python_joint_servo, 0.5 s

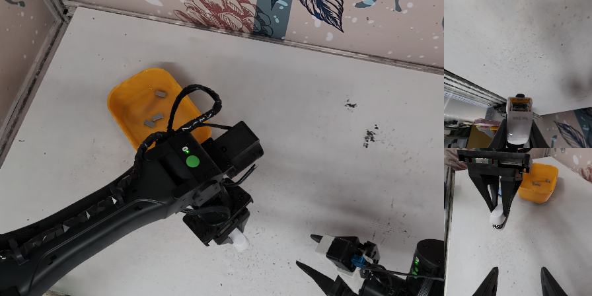R joints 12 57 35 -24 -46 -37, 228 -132 171, 32 80 -50, 93 -37 0, 48. L joints -41 110 94 -69 27 -97, 239 0 140, -24 -39 -89, 82 -57 3, 24. Camera 157 5 760, 35 7 -93, 21 -98 0
right.servo_j([0.210, 0.996, 0.619, -0.423, -0.798, -0.651])
right.gripper.move(0.048)
left.servo_j([-0.720, 1.917, 1.643, -1.212, 0.470, -1.693])
left.gripper.move(0.024)

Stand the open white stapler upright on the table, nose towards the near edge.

right.servo_j([0.329, 1.057, 0.662, -0.330, -0.712, -0.539])
left.servo_j([-0.716, 1.992, 1.876, -1.278, 0.457, -1.939])
left.gripper.move(0.021)
